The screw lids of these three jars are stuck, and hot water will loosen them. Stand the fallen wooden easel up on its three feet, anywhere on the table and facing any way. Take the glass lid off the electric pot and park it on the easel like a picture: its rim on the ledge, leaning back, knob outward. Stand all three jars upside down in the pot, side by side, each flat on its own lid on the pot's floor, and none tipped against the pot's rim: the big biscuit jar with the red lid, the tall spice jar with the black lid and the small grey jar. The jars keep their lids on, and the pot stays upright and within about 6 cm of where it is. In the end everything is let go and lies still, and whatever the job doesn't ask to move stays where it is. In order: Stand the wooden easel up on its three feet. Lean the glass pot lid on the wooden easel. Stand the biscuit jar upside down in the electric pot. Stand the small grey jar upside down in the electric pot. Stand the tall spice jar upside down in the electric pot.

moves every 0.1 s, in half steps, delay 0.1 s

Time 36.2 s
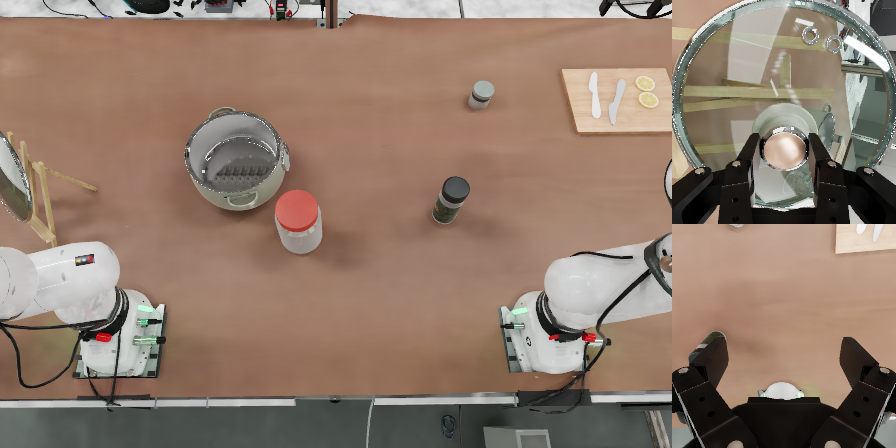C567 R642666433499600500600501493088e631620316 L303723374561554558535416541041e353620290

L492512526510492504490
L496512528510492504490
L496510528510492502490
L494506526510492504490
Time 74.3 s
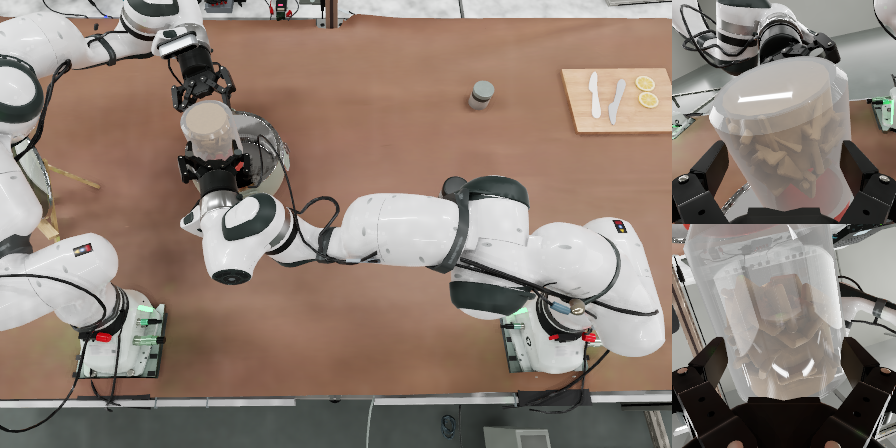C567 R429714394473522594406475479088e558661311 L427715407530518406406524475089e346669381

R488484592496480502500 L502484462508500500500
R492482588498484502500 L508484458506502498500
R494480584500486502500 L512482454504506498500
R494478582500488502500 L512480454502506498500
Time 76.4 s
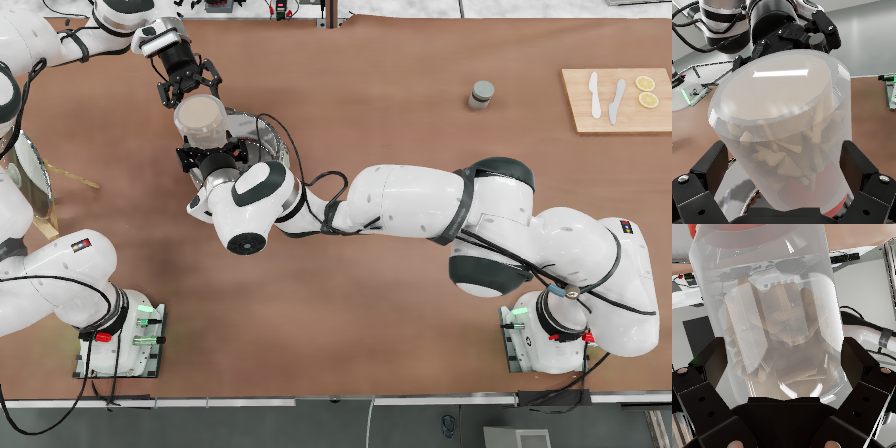C567 R425720401461533586408475469088e560661319 L422721413541529414410525465089e340663376

R494550558490492500500 L512550446512508504500
R492550556490492500500 L512550444512510504500
R492550554490492500500 L510548444512510504500
R490548552488492500500 L508548446512510504500
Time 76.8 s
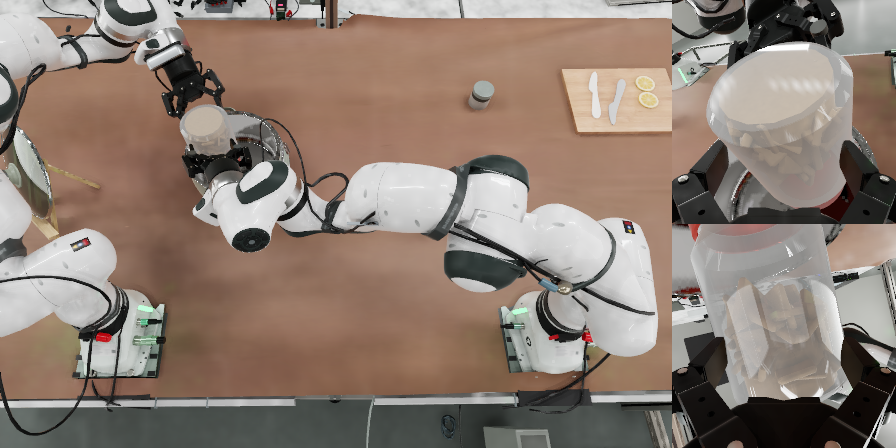C567 R425729401461539583409475468088e559663322 L422730414543536417410525464089e339663376

R490544552490492500500 L508544446510510502500
R488540552492492502500 L506540446508510502500
R488520554496494504500 L506520446504510502500
R486514554 L504514446502512500500
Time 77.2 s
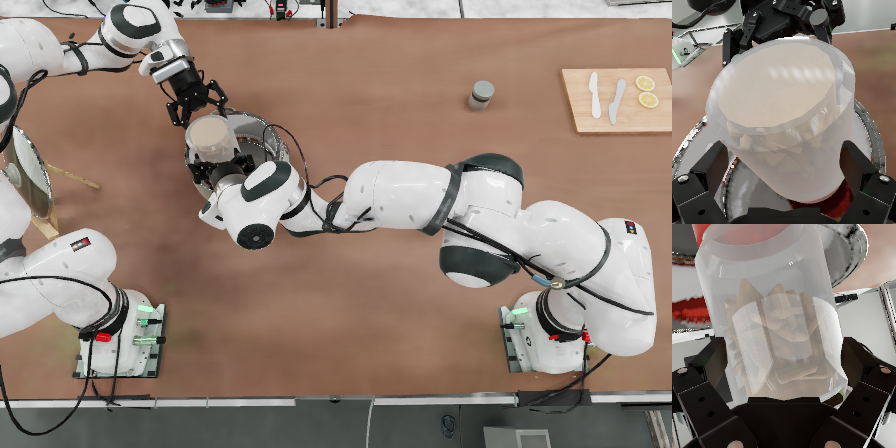C567 R425739400459545579409475468088e558666324 L422740414544542420410525464089e339662375

R488510554500498504500 L506510446500512500500
R488502554 L506502446500512500500
R490504554 L508504446498512500500
R490504554 L508502446498514498500
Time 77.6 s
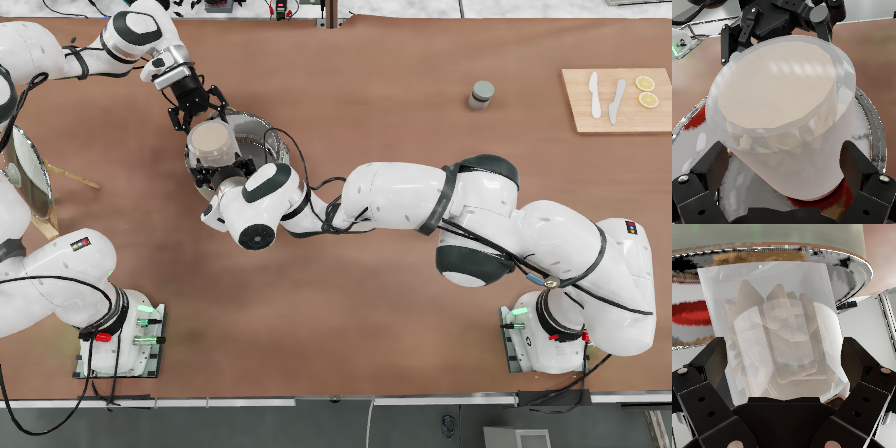C567 R425743400459547578409475467088e557668325 L421745414544544422410525464089e338663375

R492502556502498506500 L508502446496514498500
R492502556502498506500 L510502448496514498500
R494504556502498506500 L510502448496514498500e488508498
R494510556502498506500 L510508448496514498500e486510500
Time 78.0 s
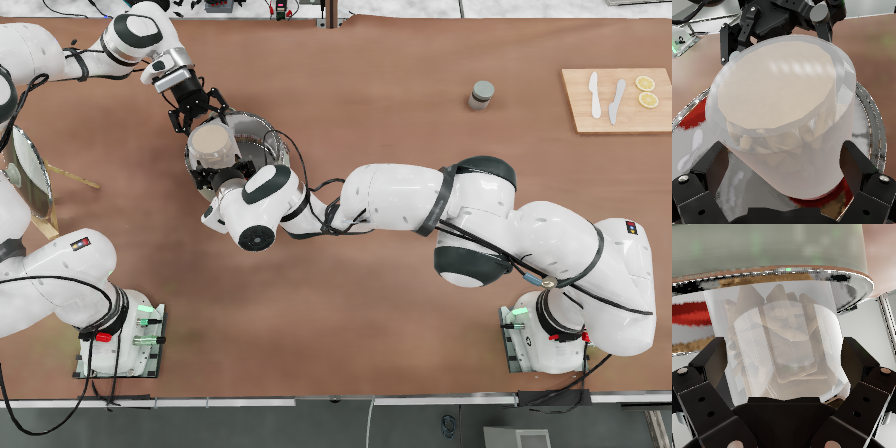C567 R425745400459547578409475467088e557669325 L421746414544545422410526464089e338663375

R494512556502498506500 L510512448496514498500
R494514556502498506500 L510514446496514498500
R494514556502498506500 L510514448496514498500
R494514556502498506500 L510514448496514498500
R494514556502498506500 L510514448496514498500
R494514556502498506500 L510514448496514498500
R494514556502498506500 L510514448496514498500
R494514556502498506500 L510514448496514498500
R494514556502498506500 L510514446496514498500
R494514556502498506500 L510514448496514498500
R494514556502498506500 L510514446496514498500
R494514556502498506500 L510514446496514498500
R496514550502498506500 L510512448496512498500
R496514546502498506500 L510512448496512500500
R496512536502498506500 L510508450498512500500
R498512528 L510506452498510500500
R498510520 L510504454500508500500
R500508512 L508502458500508500500
R500508506500498504500 L506500466502506500500
R500506500 L504498474
R500502496 L502494484504502500500
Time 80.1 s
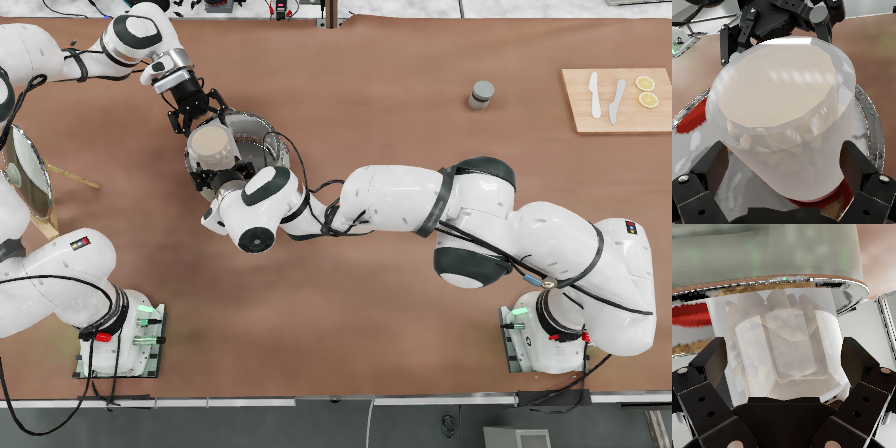C567 R424745399459547578409476467088e557669324 L421746413544545422410526464088e337662375

R500500490498498504500 L500492494
R502494482 L498486504e480504494
R504490476 L496480512e482508496
R504488476 L496480512
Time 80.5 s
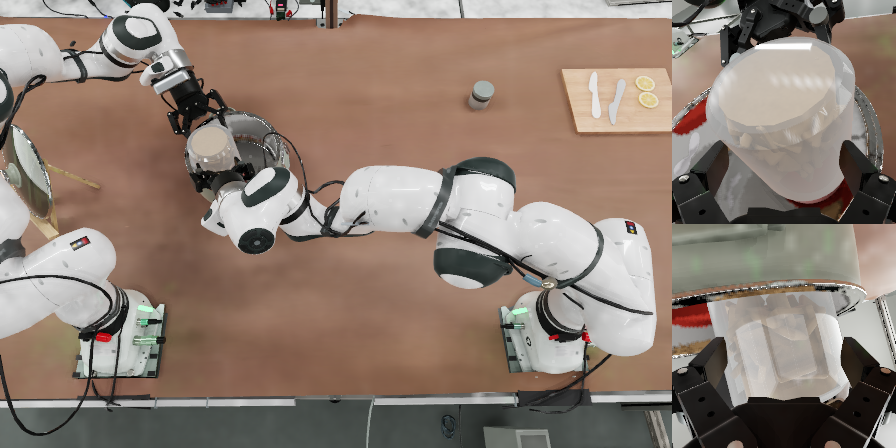C567 R424746398459547578409476467088e557669324 L420746413544545422410526465088e337662375

R508484466498498506500 L492474522
R510478460498496506500 L490468530
R512474456 L488466536
R516474456 L488464542
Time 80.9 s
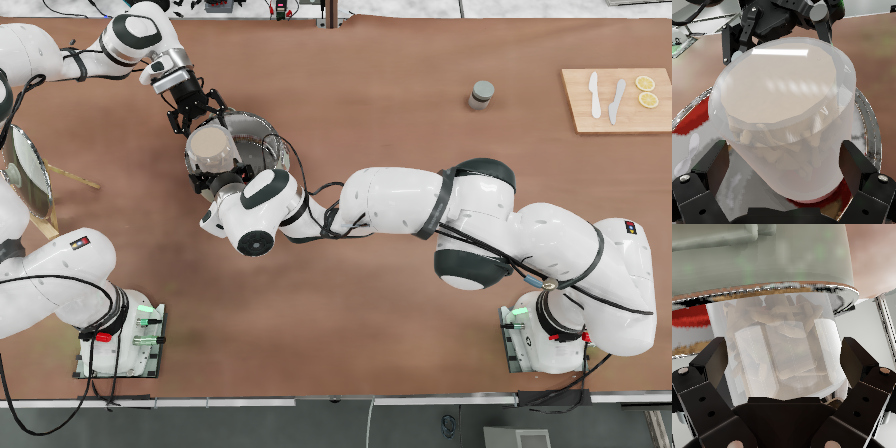C567 R424745397458547578409475467088e557669324 L420746413543545422410526465088e337662374

R520480464 L488472538
R524486472 L490478534
R524492480 L492484530
R524496482 L492486528
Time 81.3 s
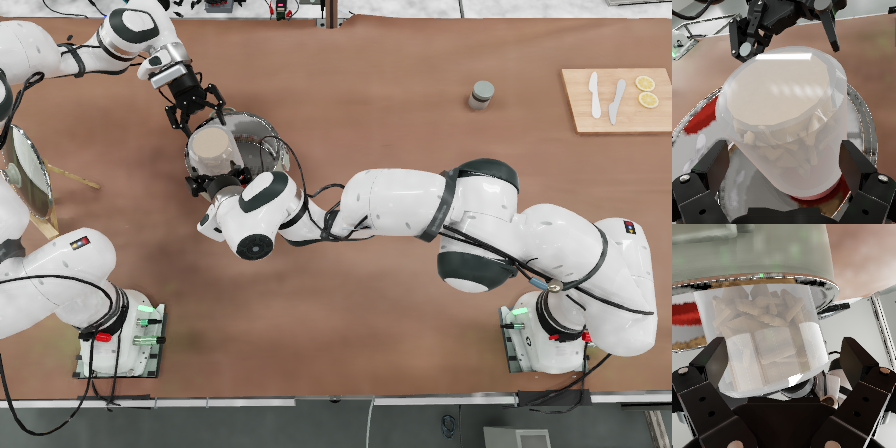C567 R423742394457547577410474466088e557667322 L420743415543545422410527466088e337662375

R524496482 L494486526
R524496482 L492490526
R524500484 L494494520
R524510488 L494498512
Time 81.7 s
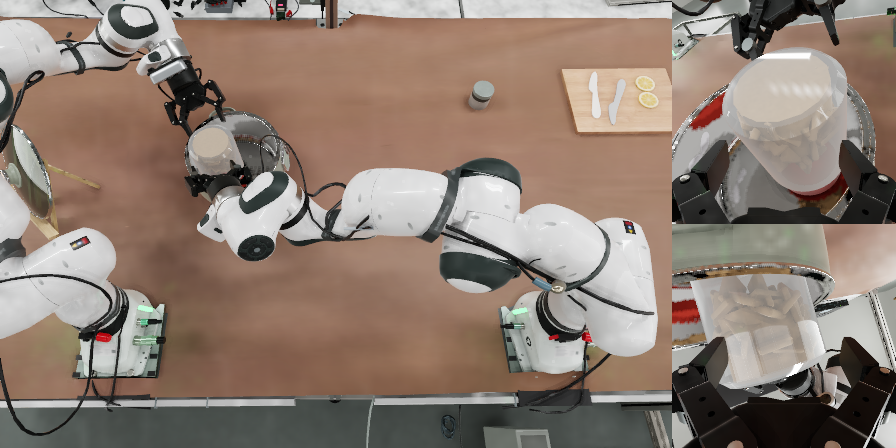C567 R423740393456546578410472466088e558665322 L419742417543546422410527466088e337664375

R522522492 L496500506
R516528496
R506524500 L498498496
R498514502 L498498496
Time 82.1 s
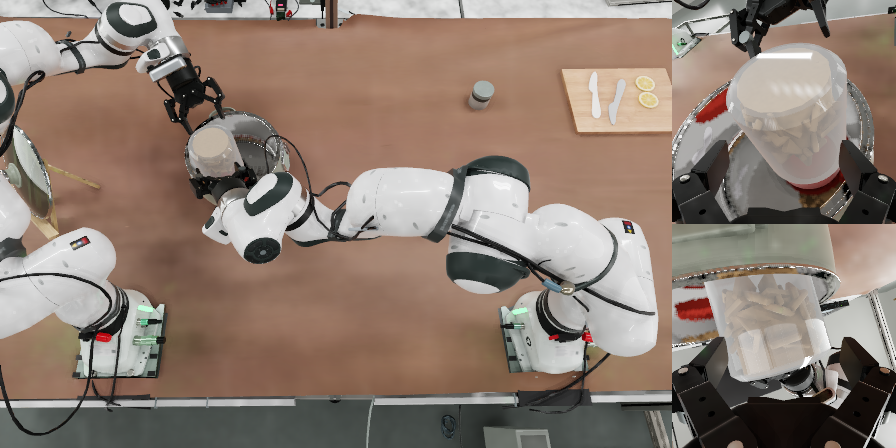C567 R427741392457547577410473466088e559662321 L419742419544546422410527465088e336666376

R494504502 L498498496
R492500502 L498500496
R492498502 L498500496
R492498502 L498500496
R492498502 L498500496
R492498502 L498500496
R492498502 L498500496
R492500502 L498500496
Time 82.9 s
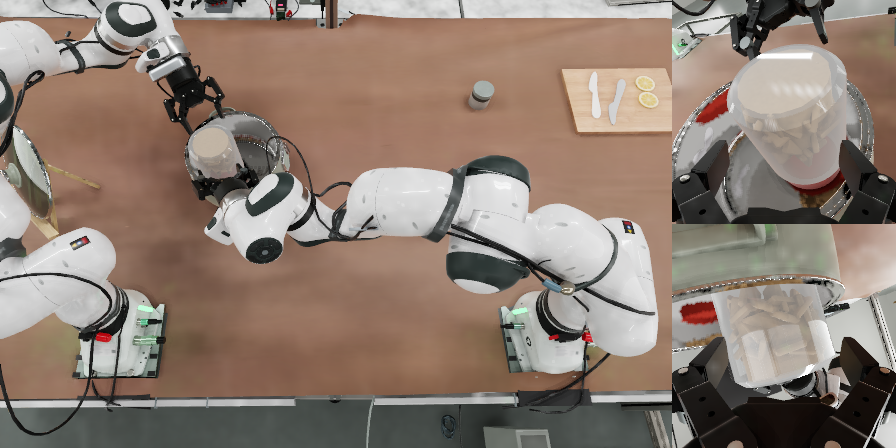C567 R427742391457547577410473466088e559662321 L419741419544546422410527465088e336666376

R494502502 L498500496
R494504502 L498500496
R496506502 L498500496
R496506502
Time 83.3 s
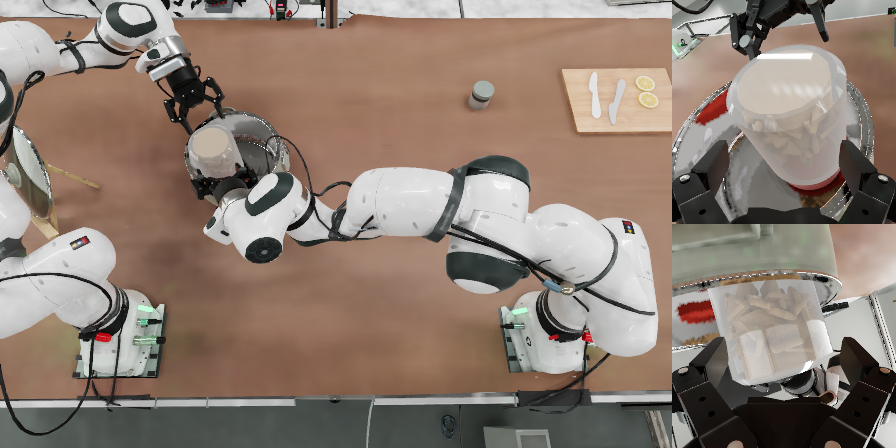C567 R426741391456547577410473465088e559662321 L419742418543545422410527465088e336666376

R496506502
R498504502
hold
hold
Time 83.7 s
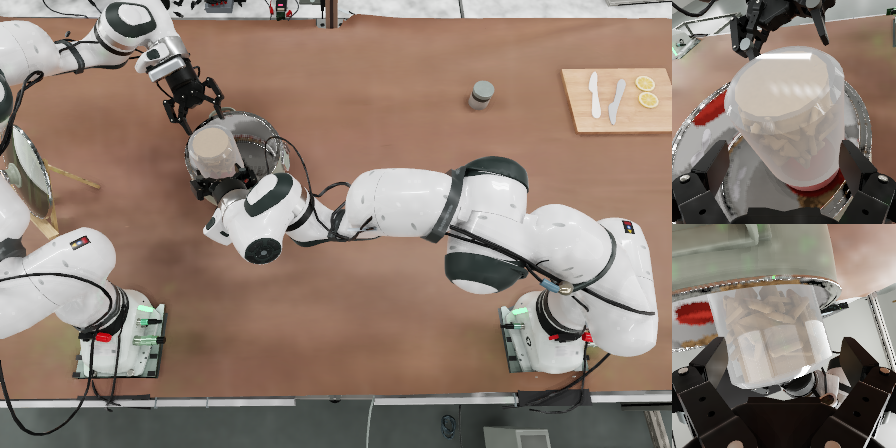C567 R426742391456547577410473465088e559663321 L419741418543546422410526466088e336665376

hold
L502502502
L502504502
L502504502
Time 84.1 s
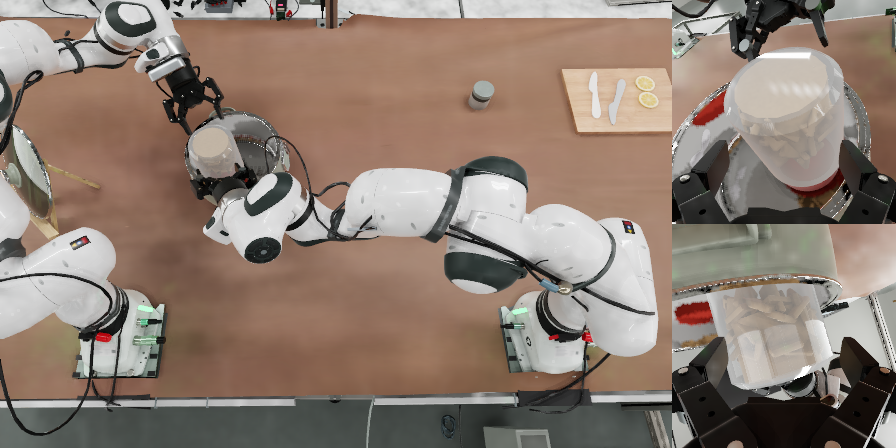C567 R426742392456547577410473465088e559663321 L419741418543546422410526466088e336665375

L502504502
R502490494 L500494506
R504480490 L498484510
R512454480 L492456520
R518430470 L486432530
R536414468498504498500 L486402538500498498500
R554408468496508498500 L488382542
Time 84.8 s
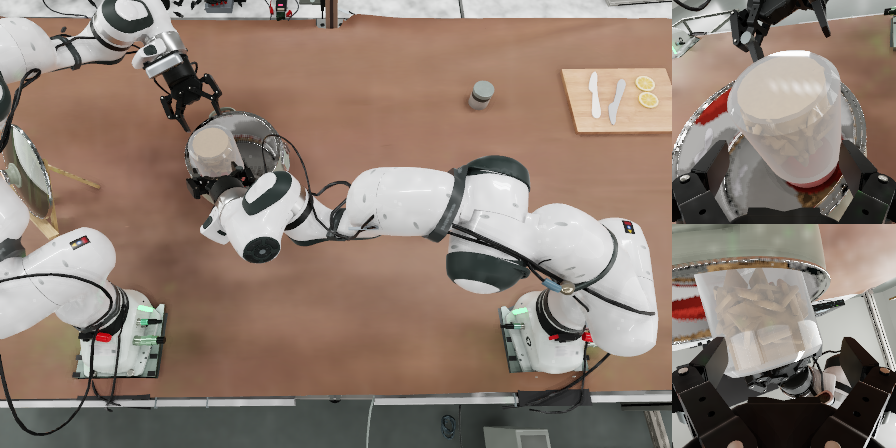C567 R424737390455546577411472464088e560661320 L417738420543547423410526466088e336663375

R582432484492516498500 L502376534494492496500
R604460496488524500500 L514376524490488494500
R612482506486526500500 L522388516488488492500
R620498514482532504500 L526390510486486492500
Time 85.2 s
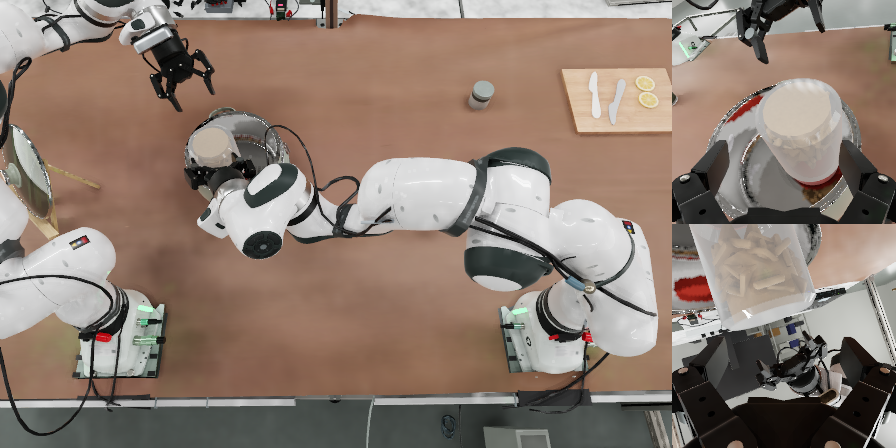C567 R429726390457545578410469468088e565653319 L417723424545548425411526464088e338660373

R624504522480534508500 L528390508484486490500
R630506530478536510500 L528386508484484490500
R608506520482528506500 L518410506486488492500
R610504522482530506500 L520410508486488492500
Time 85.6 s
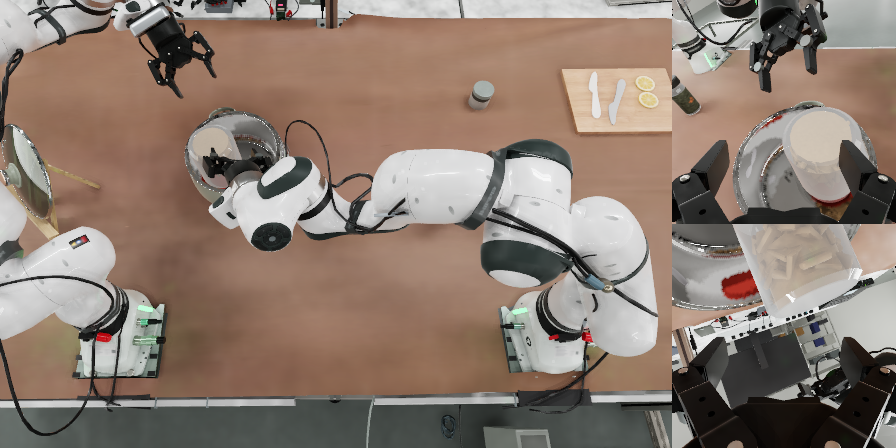C567 R440725395464549580409464481088e569648319 L421710425551544426414526456088e338657371

R612504522482532508500 L526404510486486490500
R622506526480536510500 L532392512484484488500
R602506516482528508500 L522412510488488490500
R606506516482530508500 L526412516488486490500
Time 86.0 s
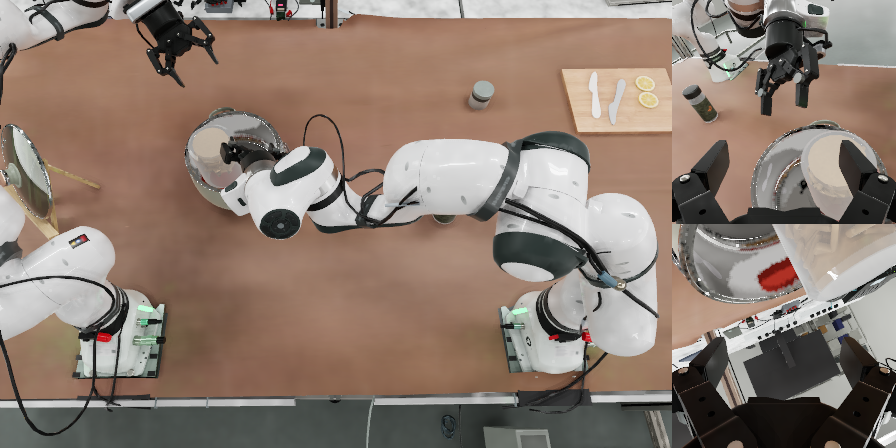C567 R452726402472552581409458496088e574643320 L426698425557538427418525449088e338654370

R612506518480532508500 L534408520486482490500
R622508522480534510500 L544398526484478488500
R604506514484528508500 L532418522488482490500
R608506514482530508500 L538420526488482490500
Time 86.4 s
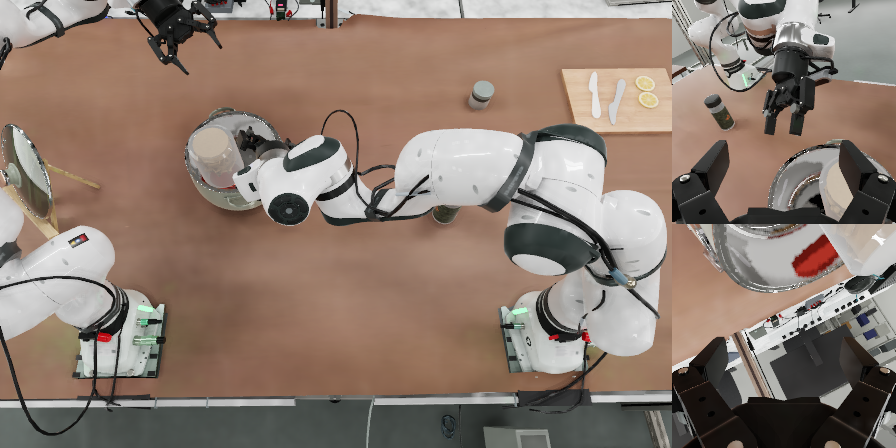C567 R462727407479556580411454509088e577640322 L432688426563533430423525442088e338652369

R612508514480532510500 L544418532486478490500
R622510518480536512500 L556410536482474488500
R630510524478536512500 L564416542480472486500
R634512524478538512500 L572428544480472486500
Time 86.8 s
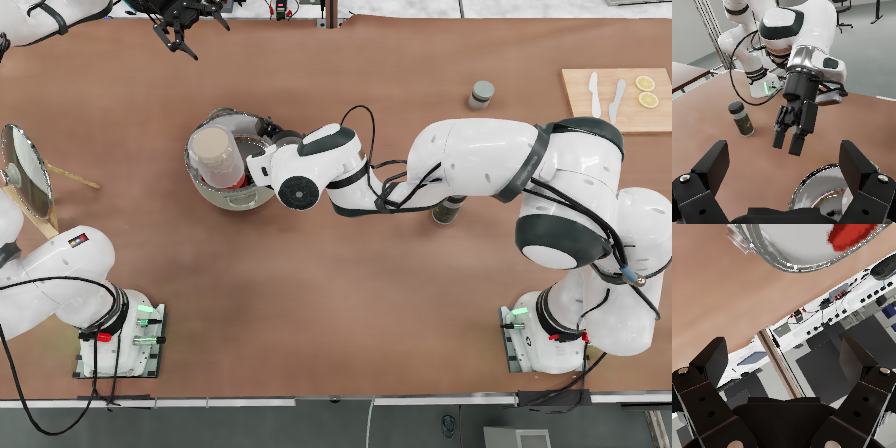C567 R472728413486560579416451523088e581637323 L439678430572527436430523432088e339651368

R632510520478538512500 L576438546478472486500
R630512518478538514500 L580456550478472486500
R628514516478538514500 L582468554478472486500
R626516514476536514500 L582476556478472486500
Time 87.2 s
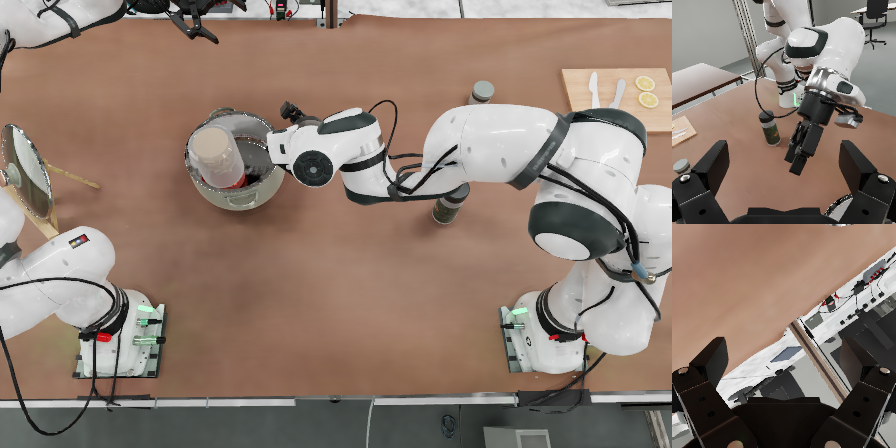C567 R487729420495565576424448540088e586634325 L451674437581519445442520421088e341651369

R624516514476536514500 L578488558478474486500
R622518512476536516500 L576500562478476484500
R620518512478536516500 L574508566478476484500
R618520510478534518500 L572518568478478482500
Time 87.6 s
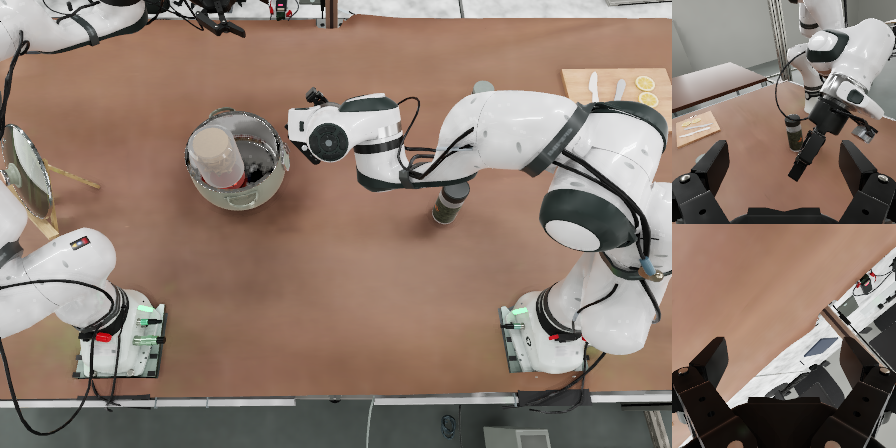C567 R499730427502570571433448553088e590632326 L462675443587515454452516414088e344651370

R616520508478534518500 L570522568478478480500
R614520508476534518500 L568526570478480480500
R590516494480526514500 L548514556480486482500
R588516494480526514500 L544518556482486482500
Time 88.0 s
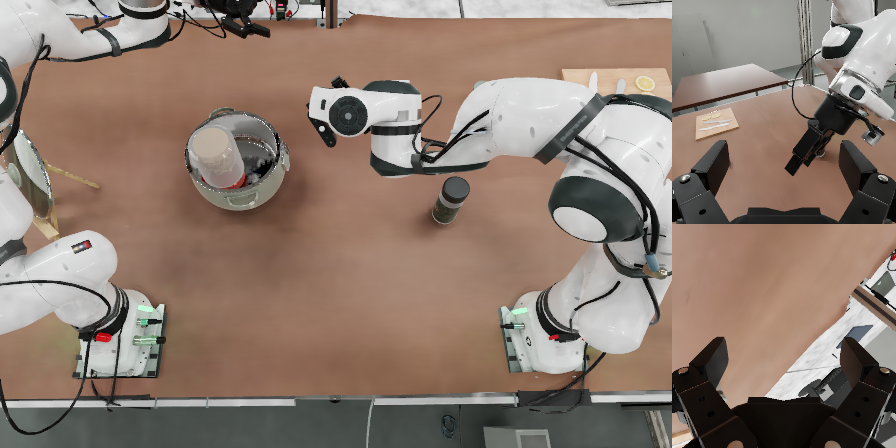C567 R513732434507575565445448566088e594631328 L472682450592510462461512409088e347655374

R590518494480528514500 L546520562484486482500e530552538
R600520500478530516500 L552528570484482480500
R582516494482524512500 L544516560488488482500
R586516496482522512500 L548522562490488480500
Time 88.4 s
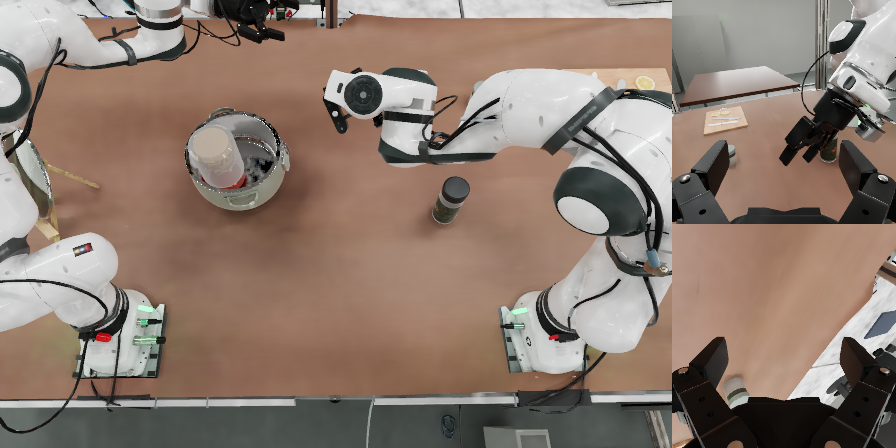C567 R524734439512580559459450576088e597630330 L480690455595506469468506405088e351660378

R588518494480524514500 L550528568490486480500
R598520498478528516500 L554538576488484480500
R580516492482522512500 L544526564490488480500
R582516494482522512500 L548522558490488480500
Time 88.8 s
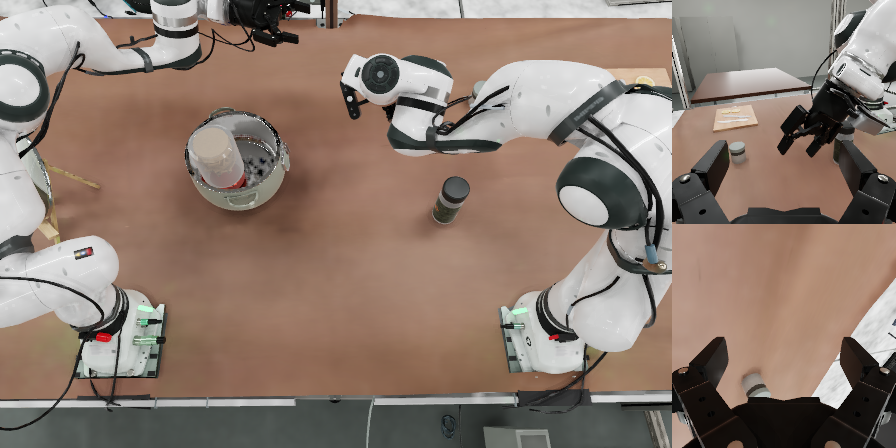C567 R533736443514583554469452582088e599630332 L485696459596504473473504404088e354664381

R584518492480524514500e544486504 L550518556490488482500
R592522496478526516500e544486508 L556520556490488482500
R576516490480520512500 L544512548492490484500
R578516490480522514500 L546504538494492484500
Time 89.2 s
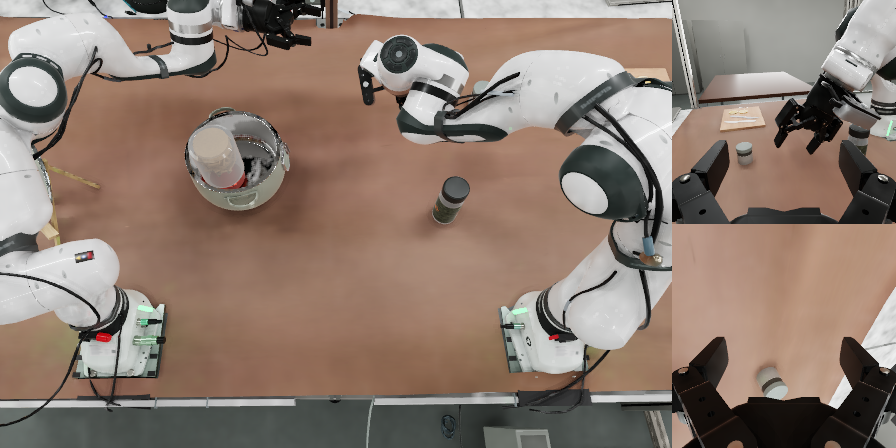C567 R546739449516587546483456588088e602630335 L493701463597501477477502403088e359670384

R574518488480524514500 L546498532494494486500
R582522494480526516500 L552494528494494486500
R566518488482520512500 L540494528494494486500
R570522492482522512500 L536494526494494486500
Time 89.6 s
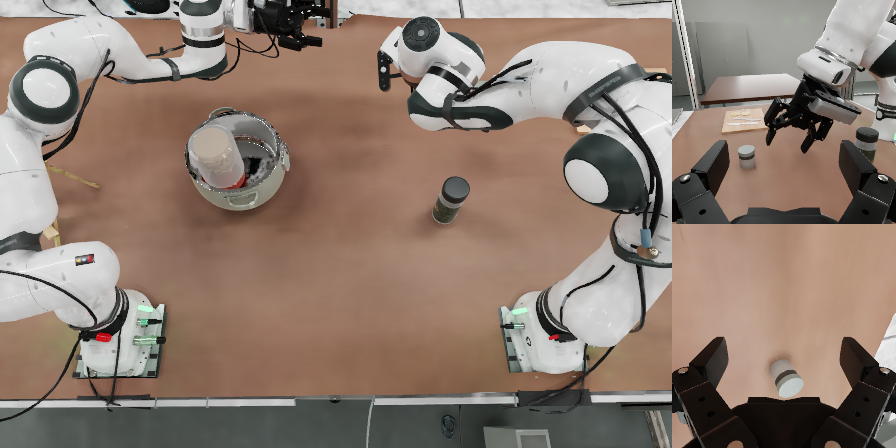C567 R555740453515590540494460592088e604630337 L498702464597500478478502403088e363672385

R572526494480524514500 L528494526494494488500
R582530500478528514500 L526494526494494488500
R566528496482522510500 L520494526494494488500
R568530502482524510500 L516494526494496486500
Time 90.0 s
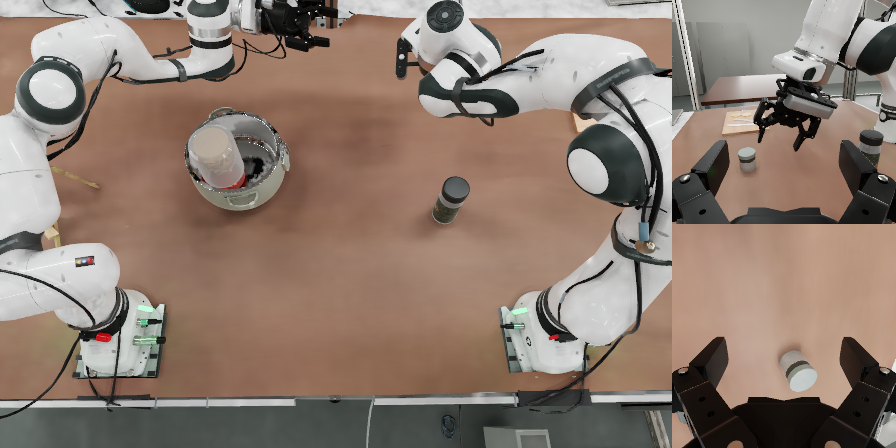C567 R565742456514593533506466594088e607630339 L502701463598500478478502402088e365673385

R566532504480526510500 L510494528494496486500
R574536512478528512500 L508496528494496486500
R558528508482522508500 L508496528494496488500
R560530512482522510500 L508496526494496488500
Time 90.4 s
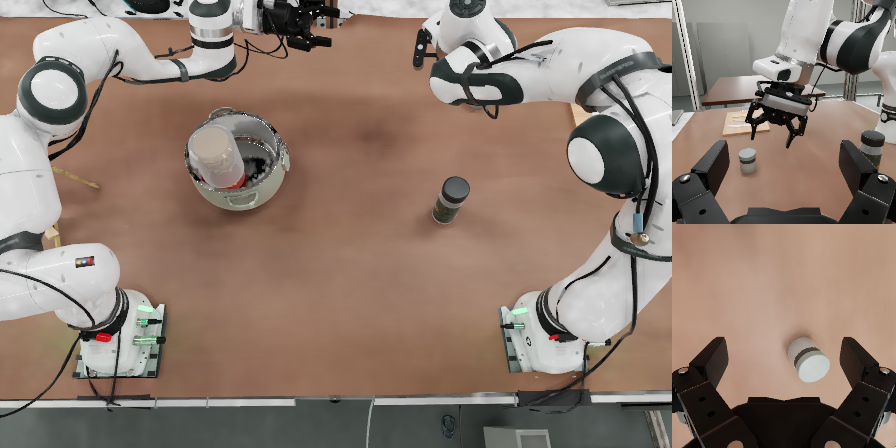C567 R577745461512596526520472594088e608631343 L502701464598500479479502402088e366674385

R560532512480526512500 L506496524496496488500
R570534516478528514500 L502496518498498490500
R554526512482522510500 L498494512
R556528514482522510500 L496492506
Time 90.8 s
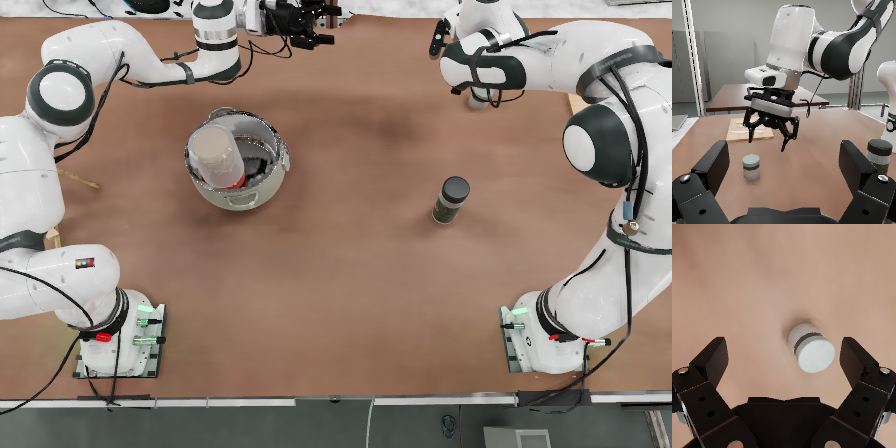C567 R586748464510597520531478592088e609633347 L504702466598495480480500402088e368677386

R556530514480524512500 L496492500
R562532516478528514500 L498494496
R548528512480522512500 L500496494
R546526512482520512500 L500498494
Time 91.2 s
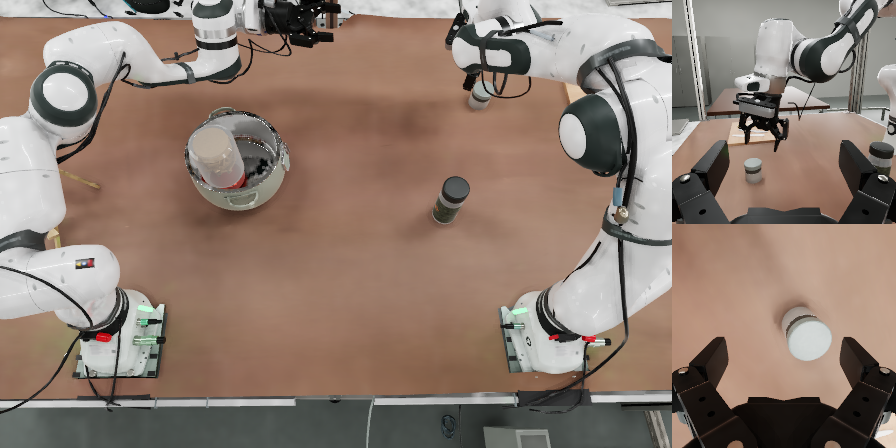C567 R598751469508599512544485589088e611637353 L503701467598493480480501402088e368678386

R534524508484518512500 L500498494
R530522506484518512500 L500498496
R526520504484516512500 L500500496
R520518502486514512500 L498500496
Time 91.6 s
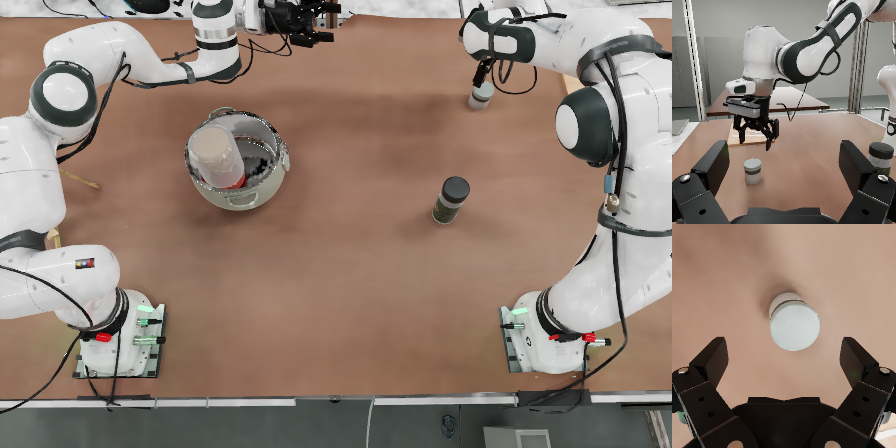C567 R605754473506600508551490585088e612640358 L504701467598493480480501402088e368678386

R512514498486512510500 L498500496
R506512494488510510500 L498500496
R502512492488508510500 L498502496
R500510492490508510500 L498502496
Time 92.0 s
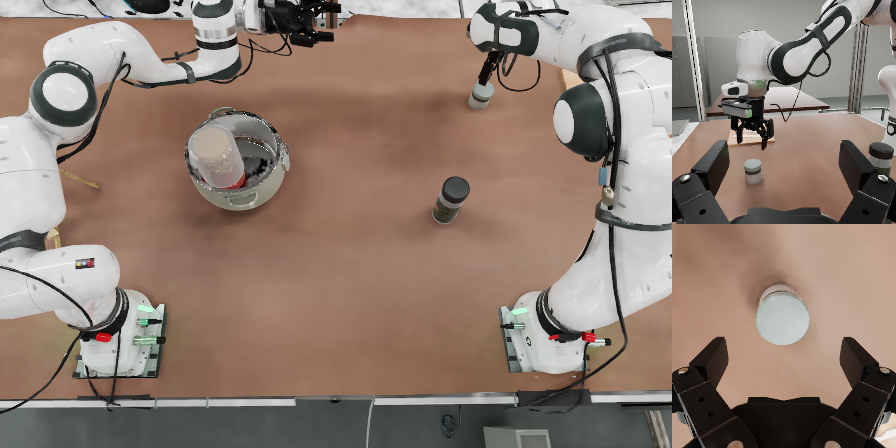C567 R609755475505600505555493583088e613642361 L504700467598493480480501402088e368678386

R502510492488508510500 L498504496
R502510492488508510500 L498504496
R498508490490506510500 L498504496
R492508488492504508500 L498504498
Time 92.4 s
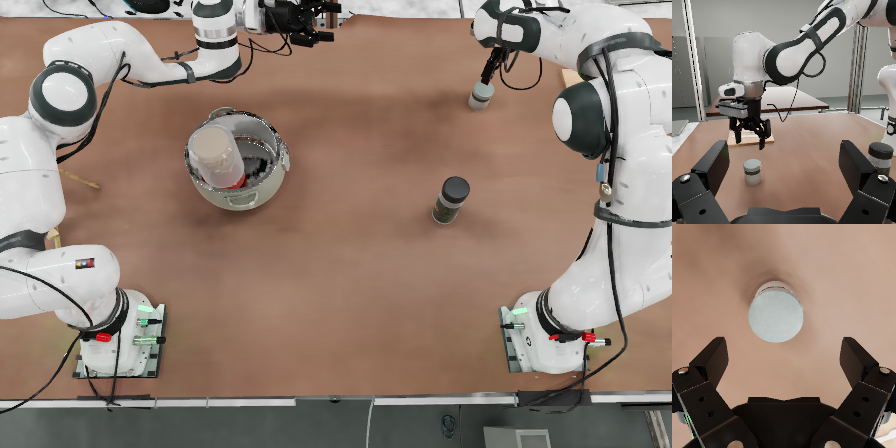C567 R612756476504600503558495581088e614643362 L504700467598493480480501402088e368678386

R488506486492502508500 L496504500
R484506484492502508500 L496504502
R484504484492502508500 L498502502
R484504482492502508500
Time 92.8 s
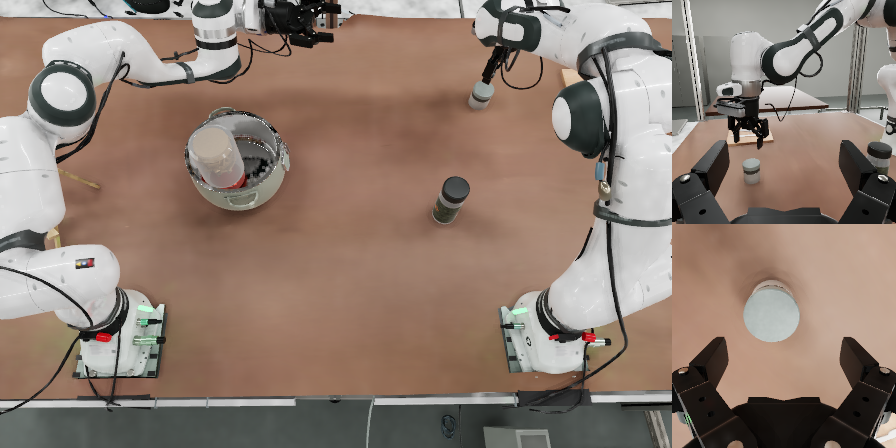C567 R612756476503600503558496581088e614644363 L503701466598494480480501402088e368677386

R488504486494502506500
R492502492
R496502496
hold
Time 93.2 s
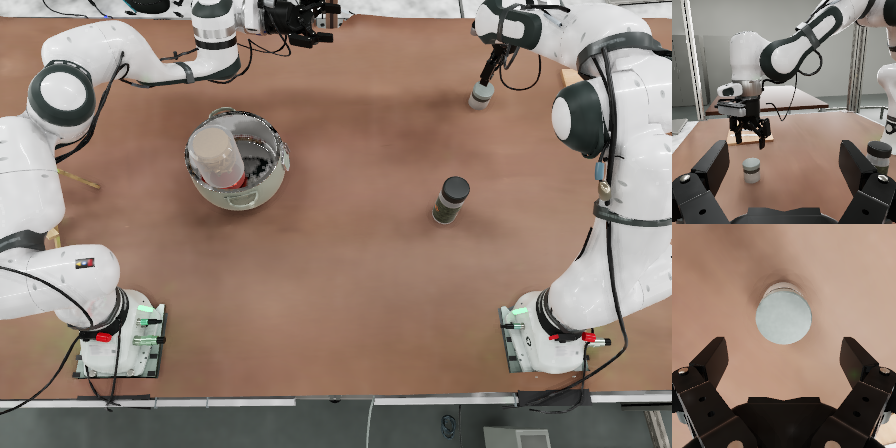C567 R610757474500600500559500581088e614644363 L503701466598494480480501402088e368677386

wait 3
R502512500
R502524500
R502544500
R502560502
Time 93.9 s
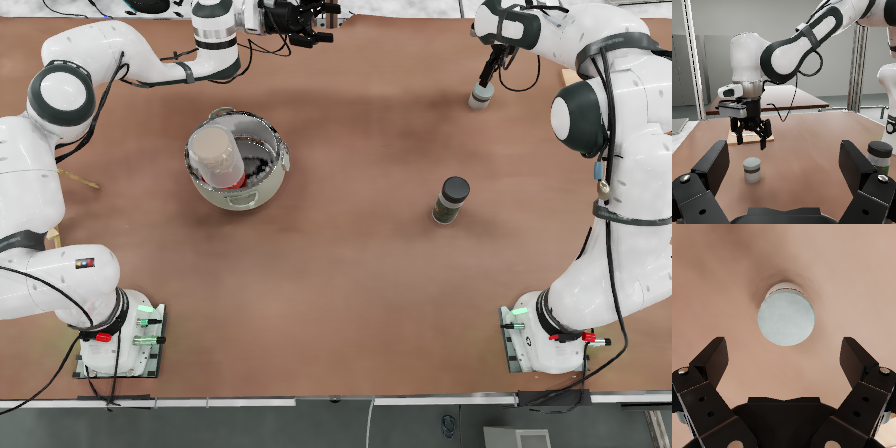C567 R610759474500600499559501581088e614645363 L503701466598494480480501402088e368677386

R502566504
R500564506
R500550506
R498540506
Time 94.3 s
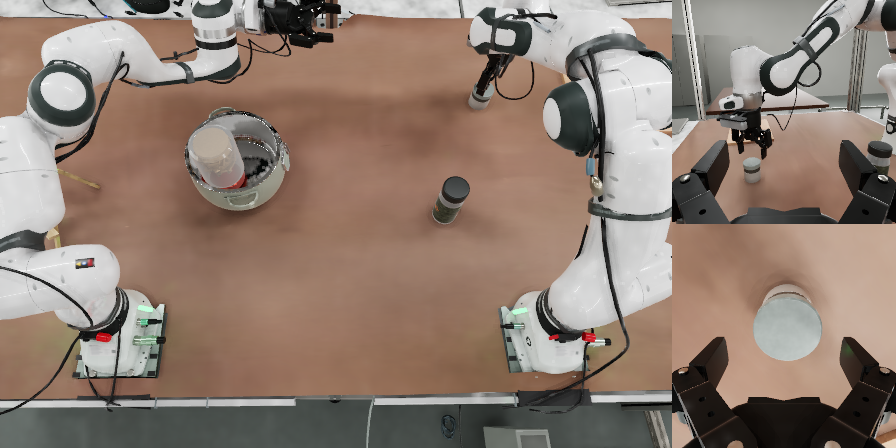C567 R610768473501600498559501581088e613648366 L503701466598494480480501402088e368677386

R498530506
R498524506
R498522506
R498516504
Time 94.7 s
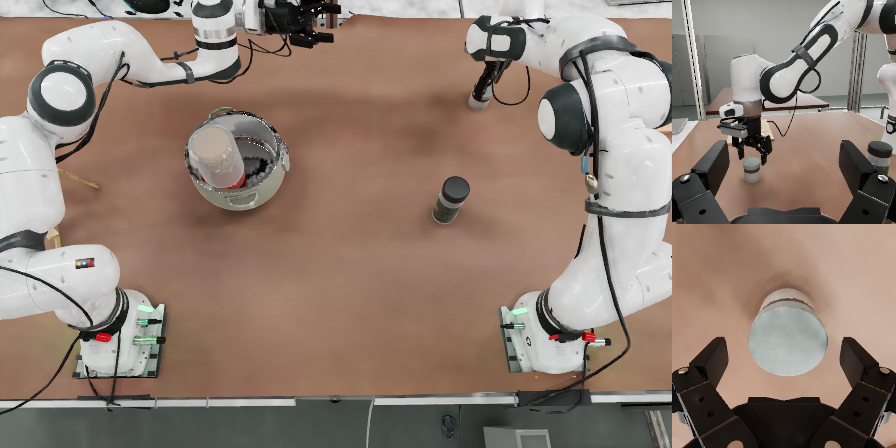C567 R610773473501600498559501581088e612650368 L503701466598494480480501402088e368677386

R500516504
R500516504
R500518504
R500516504
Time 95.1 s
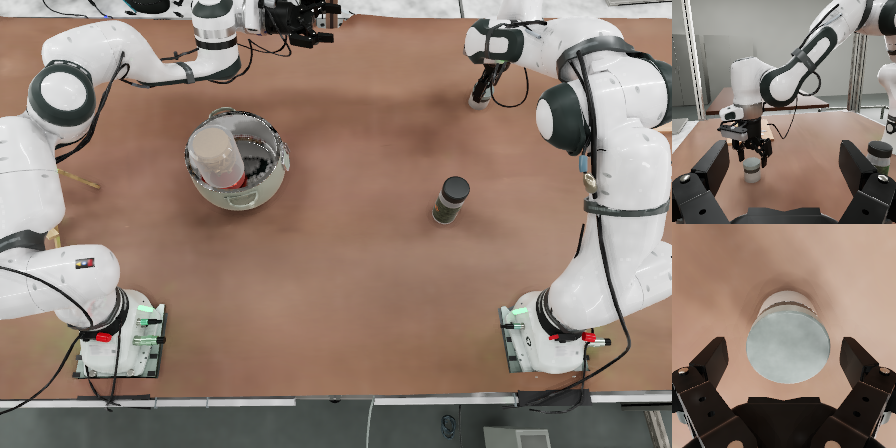C567 R610775473501600498559501581088e612652369 L503701466598494480480501402088e368677386

R500512504
R500506504
R498502504
R498502506
